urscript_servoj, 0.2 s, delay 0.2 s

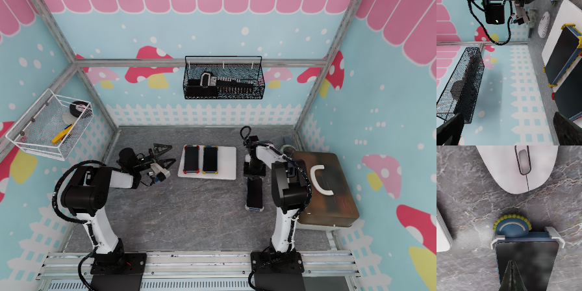R joints 9 113 80 -57 0 17, 358 -248 47, 0 0 -100, -14 -99 0, 0. L joints -3 110 45 65 63 90, 413 135 173, 41 -91 -1, -2 1 -100, 100. Camera -115 -71 896, 63 -1 -78, -1 -100 1
servoj([0.1607, 1.9724, 1.3966, -0.9871, -0.0017, 0.2966]) # right
rq_move(255) # right
servoj([-0.0524, 1.9276, 0.7891, 1.1281, 1.0998, 1.5774]) # left
rq_move(0) # left

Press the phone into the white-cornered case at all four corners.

servoj([0.1600, 2.0008, 1.3304, -0.9065, -0.0037, 0.2816]) # right
